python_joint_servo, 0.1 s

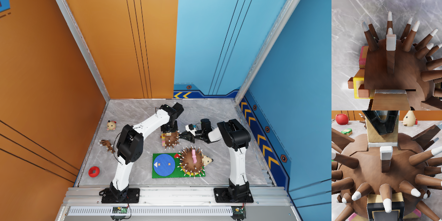R joints 14 127 53 40 -73 -33, 351 -45 48, 0 99 -17, 100 0 0, 20. L joints -40 120 106 -69 -7 -43, 347 41 118, 18 1 -98, 6 -100 1, 31. Camera -124 56 884, 65 0 -76, 0 -100 -1
right.servo_j([0.251, 2.217, 0.922, 0.697, -1.268, -0.584])
right.gripper.move(0.020)
left.servo_j([-0.695, 2.094, 1.853, -1.196, -0.118, -0.750])
left.gripper.move(0.031)

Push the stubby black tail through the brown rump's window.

right.servo_j([0.251, 2.218, 0.922, 0.700, -1.268, -0.584])
right.gripper.move(0.000)
left.servo_j([-0.696, 2.100, 1.851, -1.197, -0.112, -0.750])
left.gripper.move(0.000)
